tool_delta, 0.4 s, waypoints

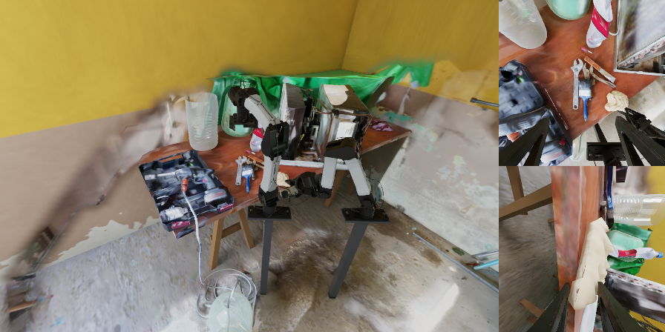R 219 855 1030, -59 35 73, -23 -94 27, 39. L -24 549 1103, 1 87 50, 100 -1 -1, 92. Camera 874, 0 58 82, 100 -1 0

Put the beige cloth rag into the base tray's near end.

R500501500500500500461 L500500500500500500500
